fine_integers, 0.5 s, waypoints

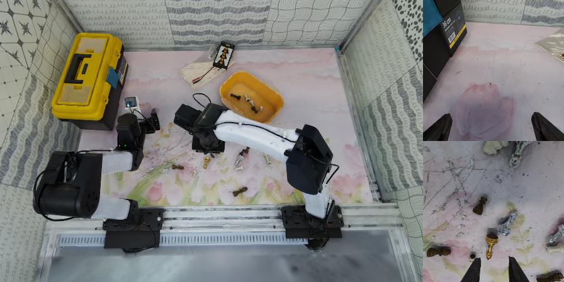R 228 41 90, 8 2 -100, -10 -99 -3, 28. L 378 293 76, 89 7 -44, 8 -100 0, 84. Camera -36 24 838, 36 1 -93, -1 -100 -2
22811,4077,9003,-31099,1546,-1182,2805,37761,29270,7561,-26301,-1078,-16346,8420

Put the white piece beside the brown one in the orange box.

15789,9258,6478,-31197,4483,-8,2830,37769,29270,7575,-26297,-1079,-16352,8420
